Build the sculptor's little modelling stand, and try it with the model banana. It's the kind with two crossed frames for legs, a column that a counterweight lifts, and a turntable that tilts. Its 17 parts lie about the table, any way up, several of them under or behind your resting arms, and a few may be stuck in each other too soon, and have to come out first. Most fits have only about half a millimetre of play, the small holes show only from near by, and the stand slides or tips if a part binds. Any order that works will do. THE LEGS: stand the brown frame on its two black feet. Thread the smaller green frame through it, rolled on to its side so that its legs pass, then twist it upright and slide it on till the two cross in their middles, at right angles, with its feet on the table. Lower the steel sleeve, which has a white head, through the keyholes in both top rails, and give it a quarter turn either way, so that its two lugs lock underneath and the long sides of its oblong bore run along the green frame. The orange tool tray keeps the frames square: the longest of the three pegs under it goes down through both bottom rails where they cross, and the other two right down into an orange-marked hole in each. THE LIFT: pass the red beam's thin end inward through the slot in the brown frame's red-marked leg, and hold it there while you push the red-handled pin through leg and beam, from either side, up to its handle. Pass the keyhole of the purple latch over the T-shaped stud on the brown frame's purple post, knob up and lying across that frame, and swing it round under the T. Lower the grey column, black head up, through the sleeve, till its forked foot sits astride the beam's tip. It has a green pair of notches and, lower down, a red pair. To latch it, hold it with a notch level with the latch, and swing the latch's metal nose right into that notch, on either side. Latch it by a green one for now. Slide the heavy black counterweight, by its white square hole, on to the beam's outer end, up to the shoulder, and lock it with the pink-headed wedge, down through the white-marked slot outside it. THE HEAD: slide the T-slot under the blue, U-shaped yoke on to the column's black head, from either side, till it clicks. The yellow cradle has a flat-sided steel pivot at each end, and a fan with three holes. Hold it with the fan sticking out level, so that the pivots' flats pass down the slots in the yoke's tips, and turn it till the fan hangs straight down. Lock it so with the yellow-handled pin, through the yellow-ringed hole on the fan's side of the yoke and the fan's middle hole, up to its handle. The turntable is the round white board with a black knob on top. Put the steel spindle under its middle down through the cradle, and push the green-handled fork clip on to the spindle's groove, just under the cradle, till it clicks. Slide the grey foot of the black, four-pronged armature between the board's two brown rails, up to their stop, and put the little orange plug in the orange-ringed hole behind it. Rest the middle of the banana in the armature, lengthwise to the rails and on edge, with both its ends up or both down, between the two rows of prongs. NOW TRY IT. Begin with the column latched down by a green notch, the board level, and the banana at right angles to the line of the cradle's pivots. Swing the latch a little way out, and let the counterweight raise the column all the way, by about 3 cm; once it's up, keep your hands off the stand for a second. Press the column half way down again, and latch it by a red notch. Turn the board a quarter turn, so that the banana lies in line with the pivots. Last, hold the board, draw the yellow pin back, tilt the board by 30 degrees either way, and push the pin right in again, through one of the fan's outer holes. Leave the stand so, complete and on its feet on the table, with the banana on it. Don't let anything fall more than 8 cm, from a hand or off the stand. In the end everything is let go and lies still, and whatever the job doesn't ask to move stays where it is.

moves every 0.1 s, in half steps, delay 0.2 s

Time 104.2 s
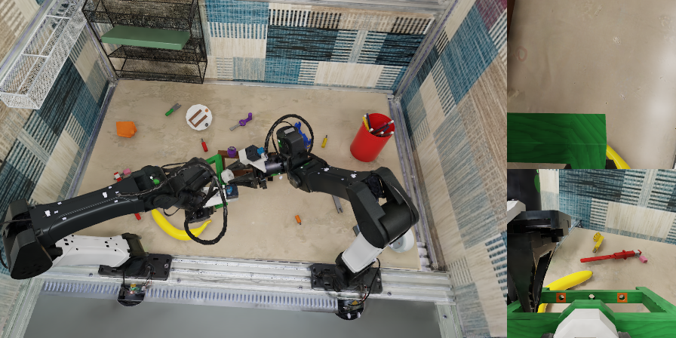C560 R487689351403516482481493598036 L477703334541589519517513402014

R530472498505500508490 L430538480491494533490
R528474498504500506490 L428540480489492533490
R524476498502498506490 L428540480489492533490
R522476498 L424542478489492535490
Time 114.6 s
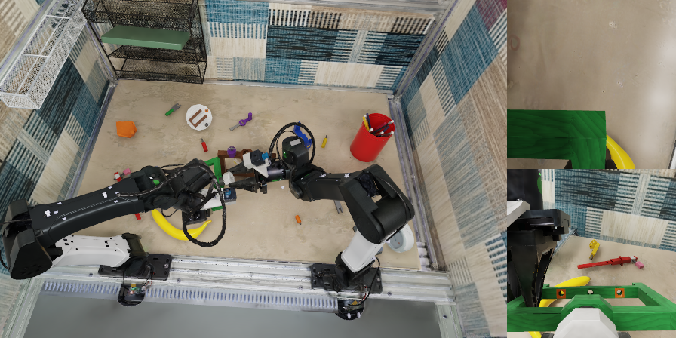C560 R488690349401508485485493599036 L474705333537591517515513402014

R506478506509502511490 L457524489493490519490
R506478506511502511490 L457522489493490519490
R504478506511504511490 L457524489493490519490
R505476508511504511490 L457522491493490519490
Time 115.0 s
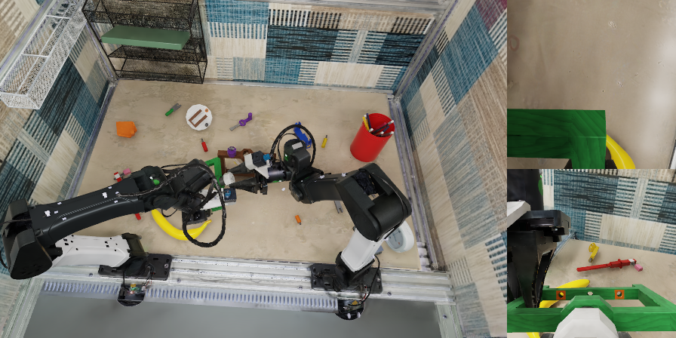C560 R488691349401506486486493599036 L474705333537591517514513402014

R505476508511504511490 L457522491493490519490
R505476508511504511490 L457522491493488519490
R505476508511504511490 L457522491493488519490
R505476510513504511490 L457522491493488519490
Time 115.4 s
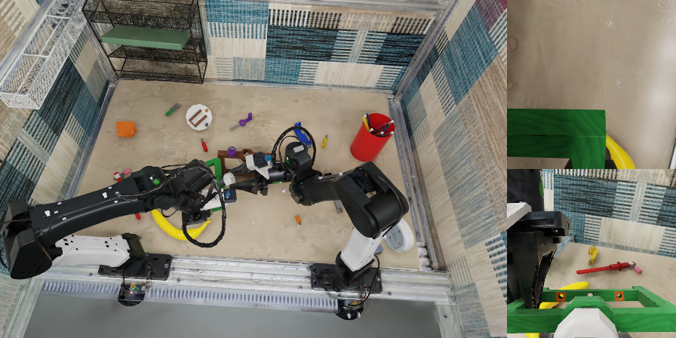C560 R488691349401503486486493599036 L474705332537591517514513402014

R505474510513504507490 L455522492493488519490
R505474510512504505490 L455522492493488519490
R505474508512502503490 L457522491493488519490
R507474507512502501490 L457522491493488519490
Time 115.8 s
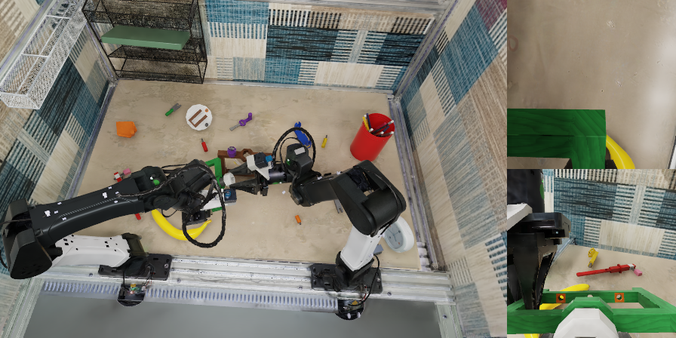C560 R488691349401502486486493599036 L474705332537591517513513402014

R507474507512502501490 L457522491493488519490
R507474509512500499490 L455522494493488519490
R505474510512500499490 L455524494493488519490
R505474508514500499490 L455522494493488519490
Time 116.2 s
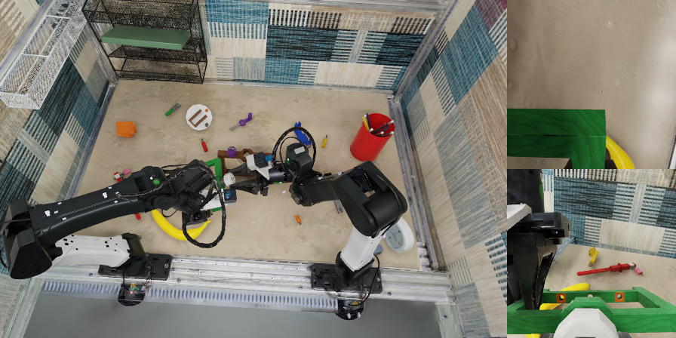C560 R488691349401503486486494599036 L475705332537591517513513402014

R507474507514500499490 L455524492493488519490
R507476507514500499490 L453524492493488519490
R507476507514498497490 L453524492492488521490
R504476506514498497490 L451524492492490521490
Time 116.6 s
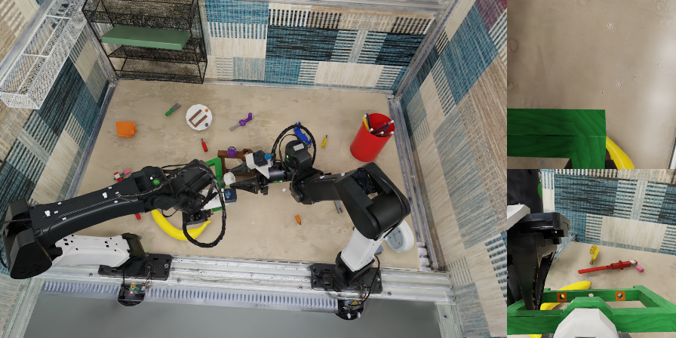C560 R489690349401505486486495599036 L475705332538591517514513402014

R506476506514498497490 L451524490492490521490
R506478504514498497490 L451526490492490521490
R506478504514498497490 L451526488492490523490
R506480502512496497490 L449526488492490523490
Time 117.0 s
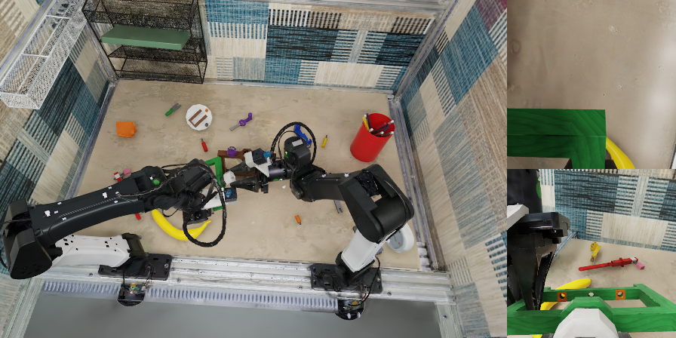C560 R489690350401507485485495599036 L475704333538591518515513402014

R506480502512496497490 L449528486492492523490
R506482502512496497490 L447528486492492523490
R506482500512496497490 L447528486492494525490
R506482500512496497490 L445528484492494525490
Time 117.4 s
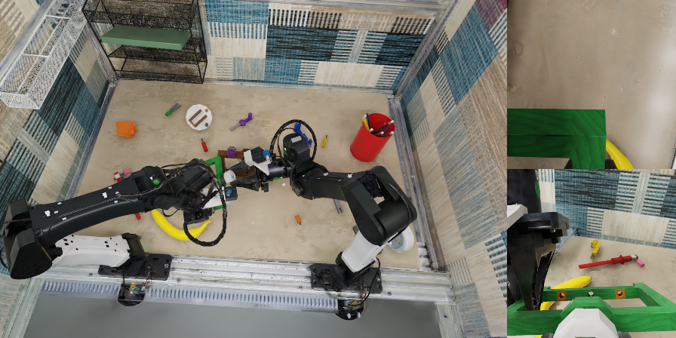C560 R489689350402510485484496599036 L476704333539590518516513402014

R506482500512496497490 L445528484492494525490
R506482498510494497490 L445528484492494525490
R508482497510494497490 L445528484492494525490
R508482497510494495490 L445528484492496525490
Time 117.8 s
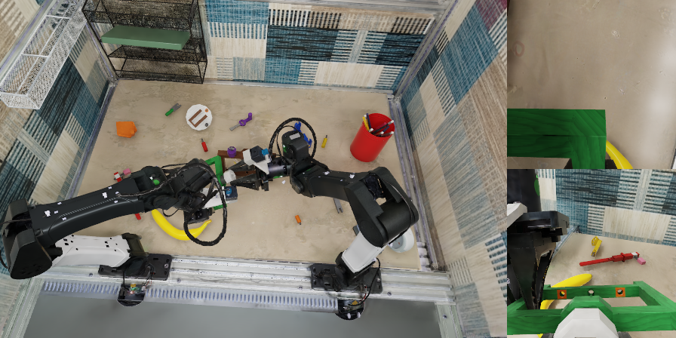C560 R489689350402512484483496599036 L476704333539590518517513402014

R508482497510494495490 L445528484492496525490
R508482497510494495490 L445530484492496527490
R514478497508496499490 L445530484492496527490
R518476497508498503490 L444530482492496527490
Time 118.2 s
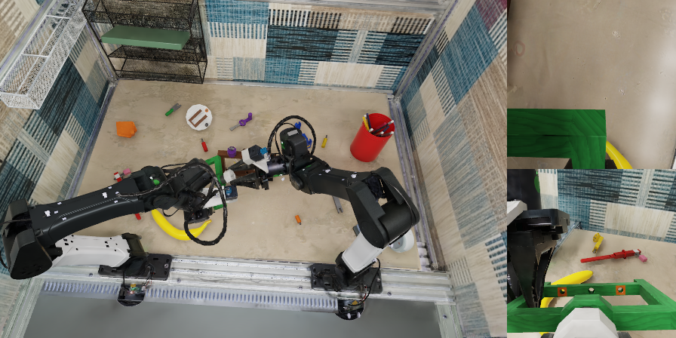C560 R489689351403515483482496598036 L476704333539590519517512402014

R522474496508498505490 L444530482492496527490
R524472496509498507490 L442530483490496527490
R526472496509500507490 L442530483490496527490
R528470496507500509490 L440532481490496529490
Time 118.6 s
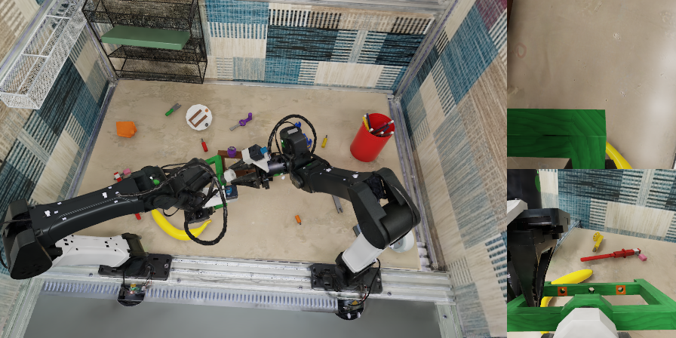C560 R489689351403515483482495598036 L477704334540590519517513402014

R530468498507500509490 L438532481490494529490
R530466498505500510490 L434534481490494531490
R528466498505498510490 L432534481490492531490
R524468498505498508490 L430536481489492533490
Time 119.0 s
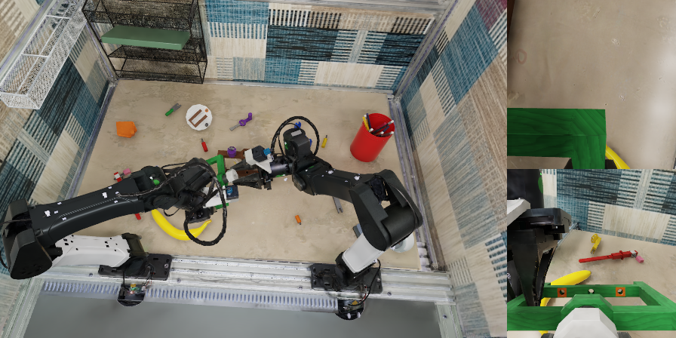C560 R490688351402513484483493598036 L478703334542589519516513402014

R522468498506496506490 L428538480489490533490
R520470498506496506490 L428538480489490533490
R518470497506496506490 L428540480489490533490
R518470497506496506490 L426540480489490535490
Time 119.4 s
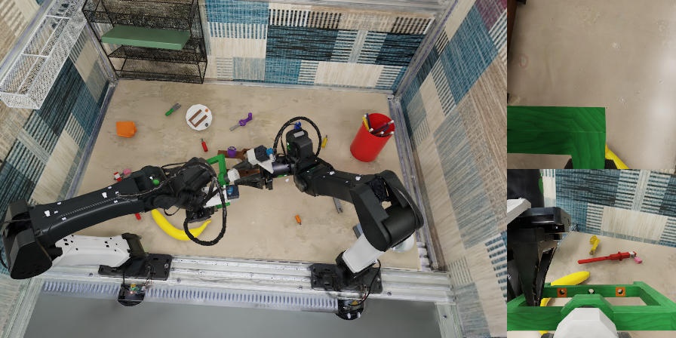C560 R491688351402512485484493598036 L478703334543588519515514402014

R518470497506496506490 L426540480489490535490
R518470497506496506490 L426540480489490535490
R518470497506496506490 L426540480489490535490
R518470497506496506490 L426540480487490535490
R518470497506496506490 L426540480489490535490
R518470497506496506490 L426540480489490535490
R518470497506496506490 L426540480489490535490
R508480497504498504490 L426540480487490535490
R500488496 L426540480487490535490
R494494496504500502490 L426540480489490535490
R490498497 L426540480489490535490
R490500497 L428540480489490533490
R486498497508500501490 L430538481489490533490
R484498497510500501490 L432536481488490531490
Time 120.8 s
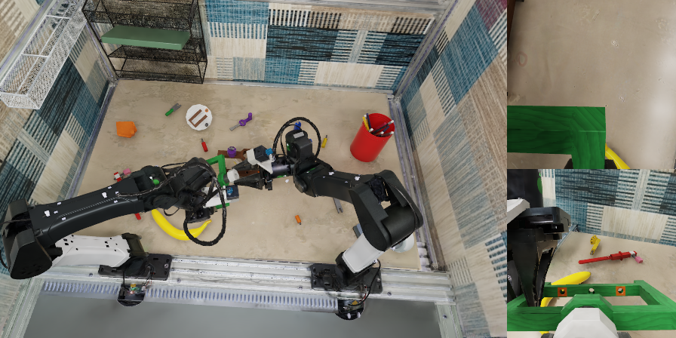C560 R491688351402512485484495599036 L478703334542589519515513402014

R484496497510500501490 L434536483488490529490
R482496495514498501490 L438534483490492529490
R480494496516498503490 L440534483490492527490
R482494495516498503490 L445532484490492527490
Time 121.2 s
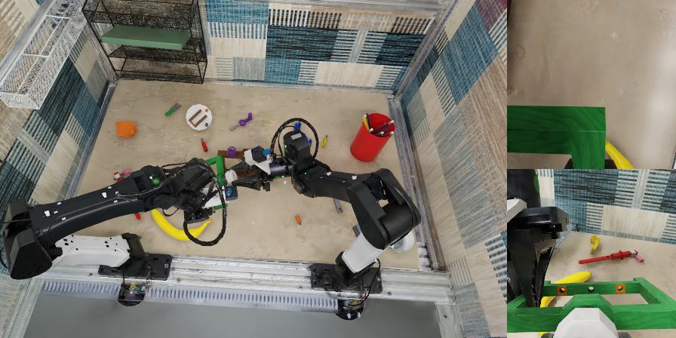C560 R490689350402512485485496599036 L476704333540590518515513402014

R484492495516498503490 L447530484492492525490
R488492497514498501490 L449530486492494523490
R490492497514498501490 L451528486492494523490
R490492497514498501490 L451528486492494523490
